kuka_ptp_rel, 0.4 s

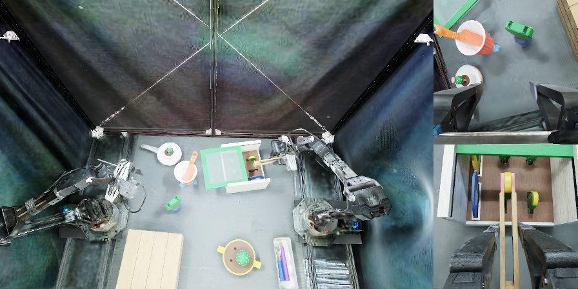R joints -75 -10 41 48 61 -112, 239 -260 127, -7 66 -75, 98 18 6, 19. L joints 33 -51 41 -8 70 59, 92 284 231, 13 -47 -87, -87 37 -33, 65. Camera -210 -10 1220, 43 -1 -90, 2 -100 2

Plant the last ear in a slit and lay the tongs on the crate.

R: PTP_REL {A1 -0.09, A2 1.74, A3 0.91, A4 0.99, A5 -1.43, A6 -2.48}
R: GRIP(7.1)
L: PTP_REL {A1 -4.38, A2 -1.63, A3 -1.10, A4 5.37, A5 1.50, A6 -5.77}
L: GRIP(65.8)
